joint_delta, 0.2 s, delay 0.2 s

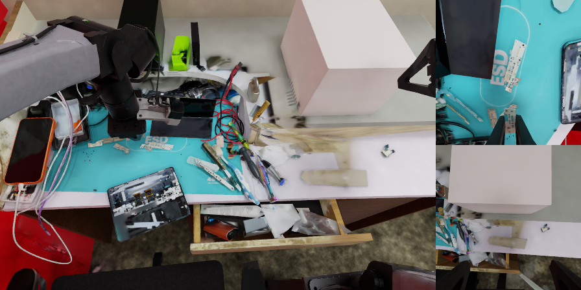R joints -13 77 100 -84 -6 -11, 277 -352 309, 48 1 -88, 0 -100 -1, 92. L joints -27 121 100 -69 0 58, 362 130 66, -1 1 -100, -100 -8 1, 13. Camera 62 -5 553, 47 -9 -88, -10 -99 5

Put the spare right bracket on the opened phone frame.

L415425370548506342498
